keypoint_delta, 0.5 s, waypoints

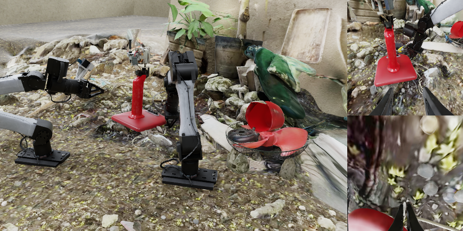R -19 607 1248, -11 98 16, 10 17 -98, 8. L -310 371 1097, 77 31 56, 60 -2 -80, 46. Camera 622, 0 41 91, 100 0 0

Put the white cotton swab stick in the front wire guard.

R514488497499501492498499507
